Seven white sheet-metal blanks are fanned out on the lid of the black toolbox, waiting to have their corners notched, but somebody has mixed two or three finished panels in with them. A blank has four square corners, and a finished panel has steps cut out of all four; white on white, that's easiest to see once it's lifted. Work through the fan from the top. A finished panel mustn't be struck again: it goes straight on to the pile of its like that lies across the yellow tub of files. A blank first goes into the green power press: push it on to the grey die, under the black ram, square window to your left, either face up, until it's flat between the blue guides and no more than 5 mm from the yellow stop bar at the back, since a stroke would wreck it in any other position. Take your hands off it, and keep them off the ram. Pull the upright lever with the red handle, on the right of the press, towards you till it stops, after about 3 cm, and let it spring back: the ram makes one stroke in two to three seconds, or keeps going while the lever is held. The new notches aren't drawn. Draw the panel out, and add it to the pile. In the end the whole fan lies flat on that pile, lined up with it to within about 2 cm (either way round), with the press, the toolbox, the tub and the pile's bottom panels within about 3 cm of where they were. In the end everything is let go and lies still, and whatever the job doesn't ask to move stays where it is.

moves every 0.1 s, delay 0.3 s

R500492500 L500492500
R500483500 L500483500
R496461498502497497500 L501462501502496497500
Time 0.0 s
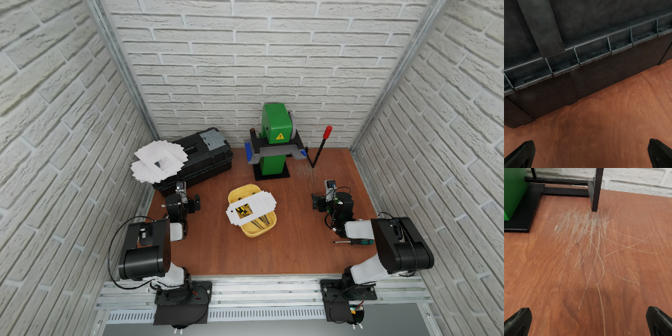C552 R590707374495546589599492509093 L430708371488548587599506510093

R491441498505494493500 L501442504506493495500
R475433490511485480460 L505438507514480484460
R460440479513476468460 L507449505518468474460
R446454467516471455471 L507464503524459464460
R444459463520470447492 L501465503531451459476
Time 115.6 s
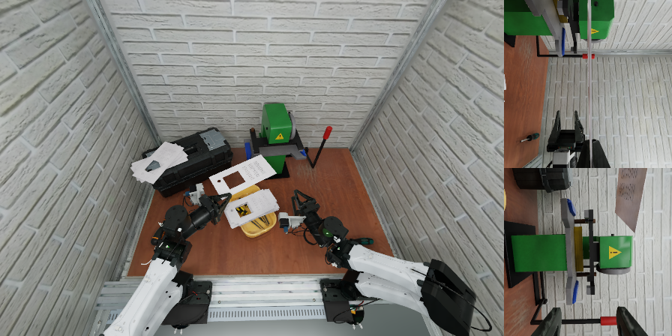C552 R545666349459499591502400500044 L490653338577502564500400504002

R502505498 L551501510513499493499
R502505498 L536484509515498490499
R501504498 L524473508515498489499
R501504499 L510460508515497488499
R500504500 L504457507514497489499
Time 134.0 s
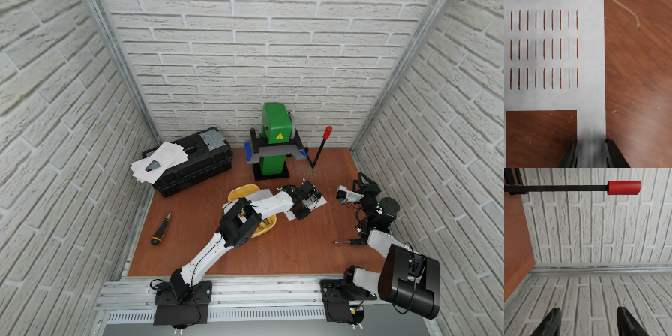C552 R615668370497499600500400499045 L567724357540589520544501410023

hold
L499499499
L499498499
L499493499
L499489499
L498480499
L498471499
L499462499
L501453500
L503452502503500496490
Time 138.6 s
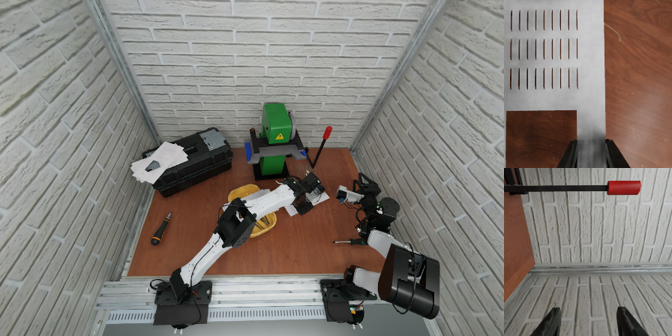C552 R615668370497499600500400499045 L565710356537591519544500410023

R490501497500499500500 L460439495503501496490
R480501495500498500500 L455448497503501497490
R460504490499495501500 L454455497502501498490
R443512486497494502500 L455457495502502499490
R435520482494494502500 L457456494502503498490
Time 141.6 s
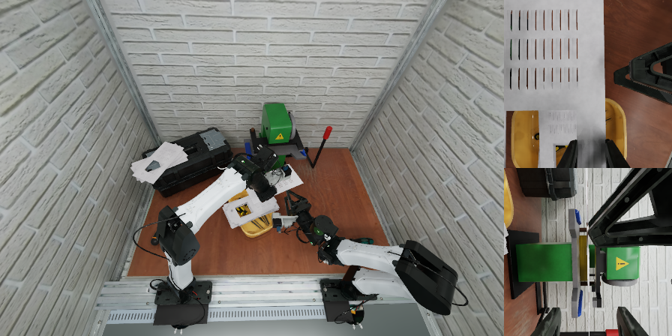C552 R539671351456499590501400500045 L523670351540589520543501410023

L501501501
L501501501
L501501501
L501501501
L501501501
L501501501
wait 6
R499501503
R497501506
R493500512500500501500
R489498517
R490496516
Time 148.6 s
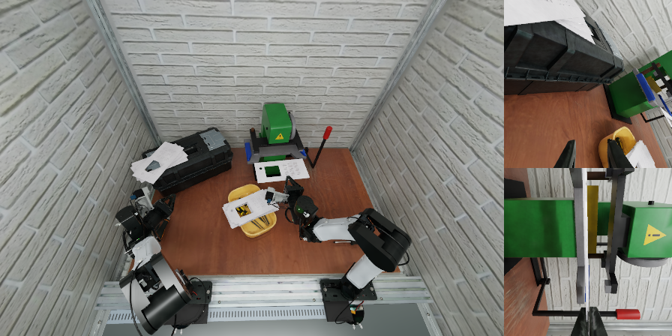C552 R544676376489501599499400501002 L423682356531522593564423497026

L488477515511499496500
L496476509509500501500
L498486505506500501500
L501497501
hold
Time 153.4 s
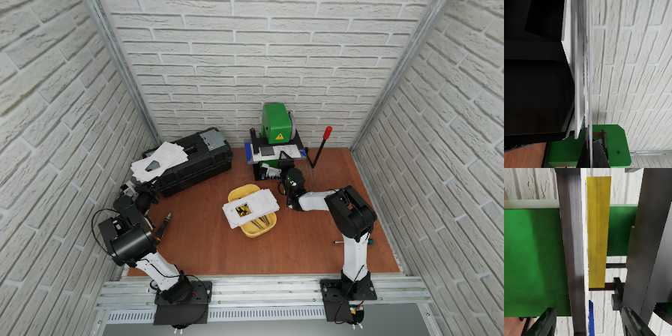C552 R541678407489500599500400500053 L407679376524500597500400500002

R555466481495499562500 L501470496
R565468488493499571500 L501467495
R564473490491497577500 L499472497503500503499
R558478490490494579500 L499479498503500503499
R549483499490492571489 L499484498503500503499
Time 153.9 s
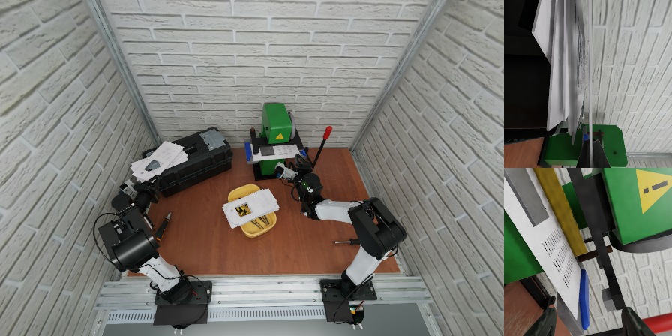C552 R556668396490498600542409502053 L407676376524502597497400503002

R543487508490491563489 L499484498504500503499
R533489523491491547493 L499482498505500504499
R526484535493492535500 L499481498506500505499
R515489534495493524500 L500482498505500505499
R509501527494494516500 L500485498505500504499
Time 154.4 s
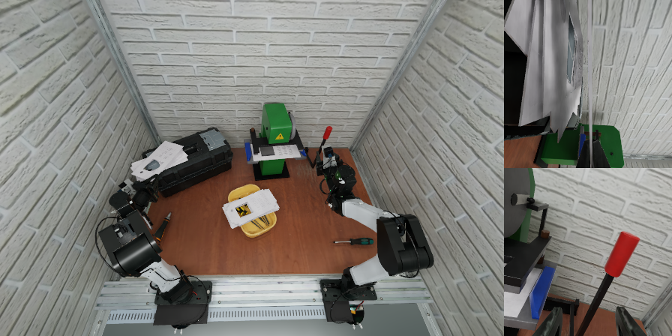C552 R583657398493497600596472506043 L407674376525504597495400505002

R501510512493496510500 L500490499503500503499
R498508504495497506500 L500496500
R498505500497498503500
R499502500
hold
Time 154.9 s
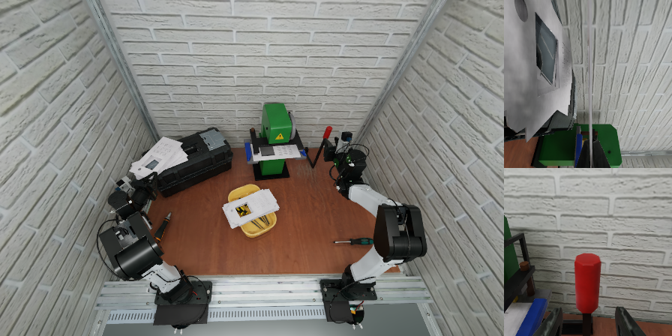C552 R590652410489498599599498511043 L407670376524501597499400501002

hold
hold
hold
hold
hold
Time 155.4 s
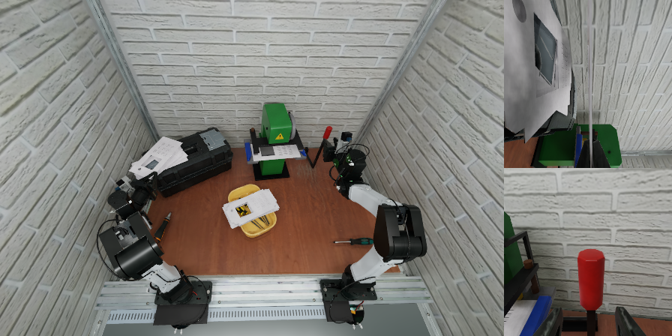C552 R589653410487499599599500513043 L407670376524501597499400501002

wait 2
R498499504
R496499508
R495499518
R494503526499501500500
R495505525
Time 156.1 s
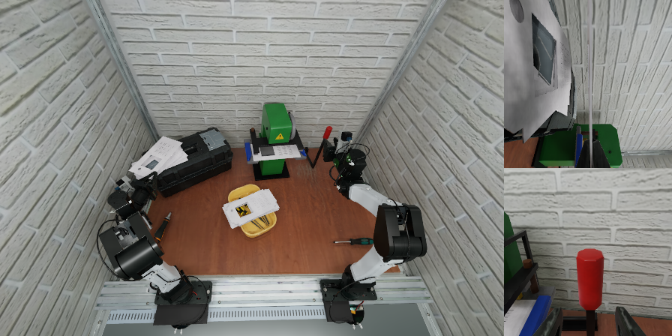C552 R590652410487499599599500513043 L407670376524501597500400501002

R495507519
R496507509498501500460
R497505504499500500460
R501506499500502500478
R501508496500501500477
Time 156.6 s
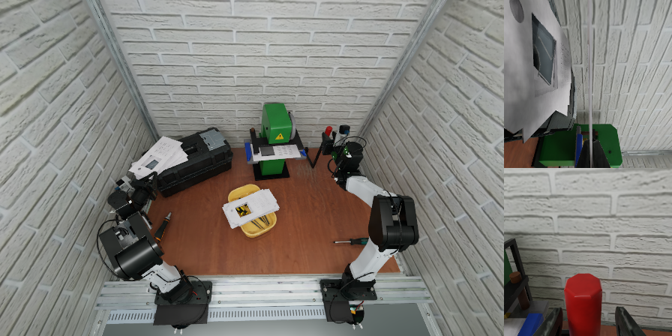C552 R589651419487499599599500513033 L407670376524501597500400501002

R501513489502501500477
R501518481504501500490
R501523475505501501490
R501525472504500501490
R500524476
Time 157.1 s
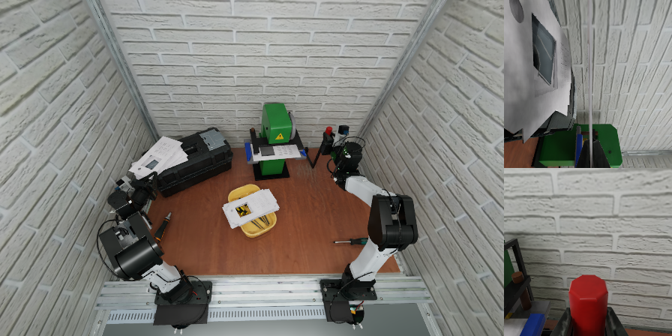C552 R589652418487497599599500513024 L407670376524501597500400501002

R500522479500500500490
R500519485498500500514
R500516488496500500513
R499514491496500500511
R499506493
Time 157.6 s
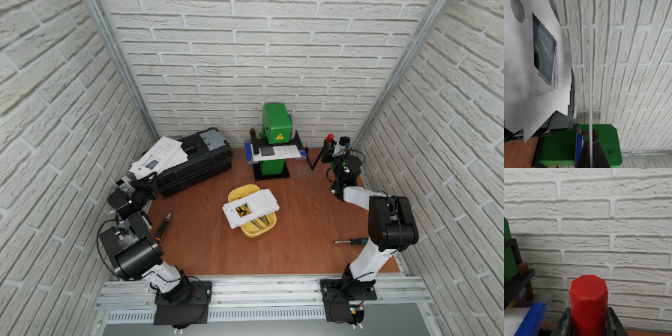C552 R590656412488488598599500512024 L407670376524501597499400501002

R499502493
R499501493
R499499494
R500495496
R500495498
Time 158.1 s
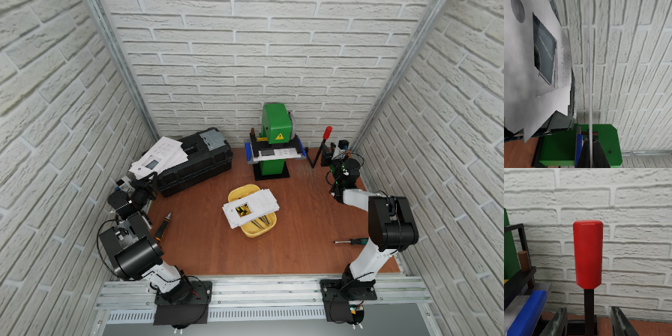C552 R590661410488492599599501512035 L407670376524501597499400501002

R499497499
R500499499
R500499499
R499499500
hold
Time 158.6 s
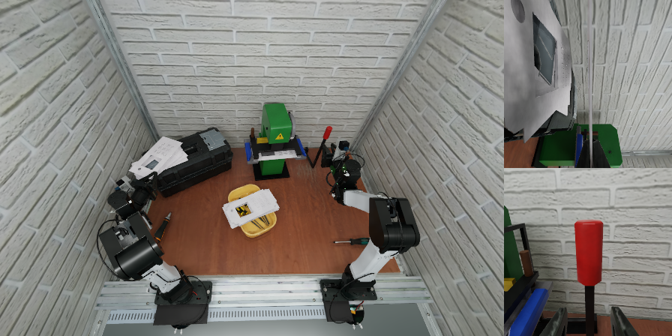C552 R590660409488491599599501512035 L407670376524501597499400501002

hold
hold
R496501493499500496510
R491502486498501493510
R479506470497502482506
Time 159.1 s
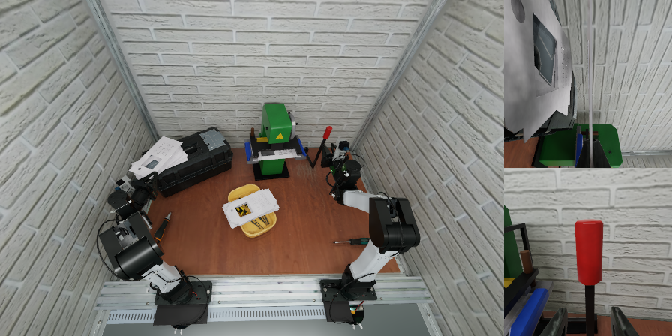C552 R590660409488491599599501512035 L407670376524501597499400501002

R467511459495502472500
R452524460496503457500
R446534467499505445500
R441547479502507433500
R440552486505509425500
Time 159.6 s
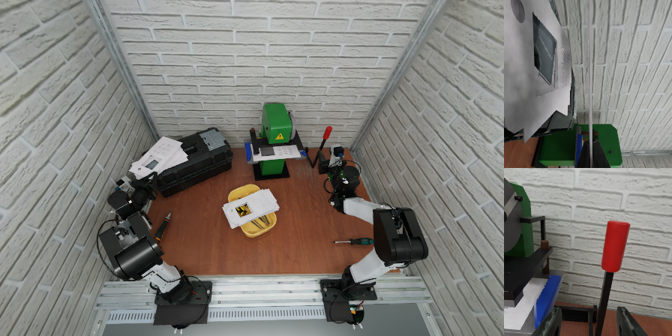C552 R582659398486493599598485513044 L407670376524501597499400501002

R438543496508510422500
R437534501510510422500
R447516512511509433500
R456501523512509445500
R476497527509508463500
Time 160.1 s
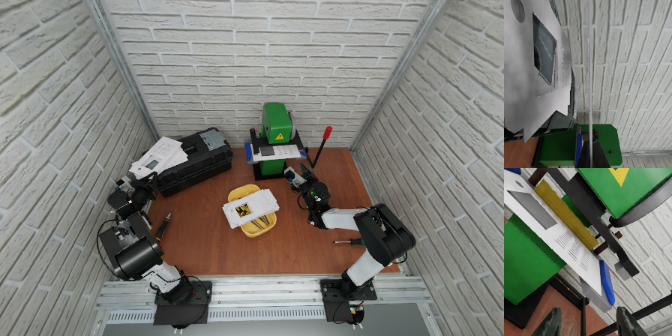C552 R552676388481502598556418513044 L407670376524501597499400501002

R488501526504507476500
R497507517501505485500
R498511511498503490500
R499515507497502493500
R499516506497502495500
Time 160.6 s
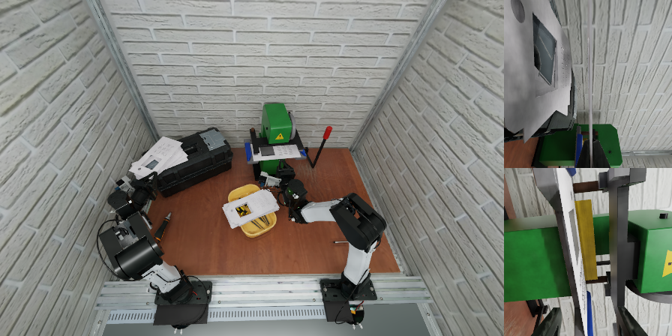C552 R537675395486497599508400498044 L407670376524501597499400501002

R499515506497502496500
R499515506497502496500
R499512505497501497500
R499507503
R500502501
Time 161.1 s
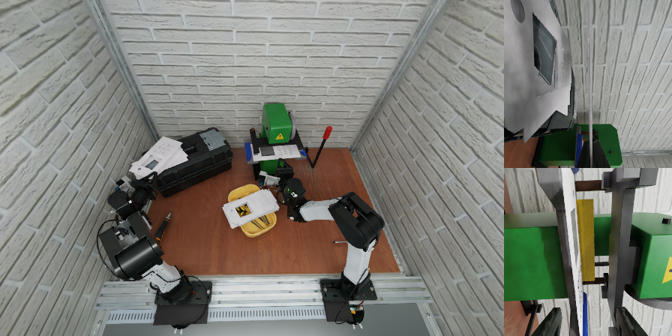C552 R536676396487497599503400498044 L407670376524501597499400501002

hold
hold
hold
R499500503
R499500507
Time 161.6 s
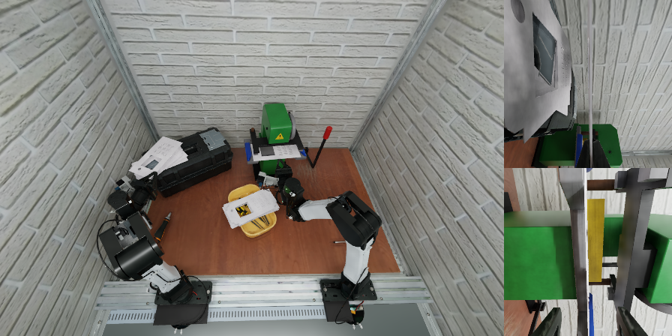C552 R536678397488500599501400500044 L407670376524501597499400501002

R498500515
R497500521
R498501520
R499502516
R498503508499499500460
R497503504499498500460
R498502501500498500475
